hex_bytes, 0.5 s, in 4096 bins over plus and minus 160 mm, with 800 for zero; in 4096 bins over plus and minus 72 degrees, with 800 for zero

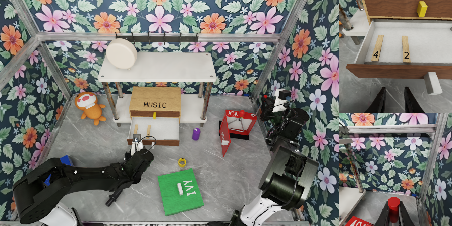R 421 609 593, -18 0 98, 98 1 18, 13. L -124 782 447, 2 47 88, 100 -1 -2, 28. Camera 883, 1 76 65, 100 -1 0

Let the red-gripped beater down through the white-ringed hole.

7C080183A7FD7FC805FFF7F17F78008037F9807B34
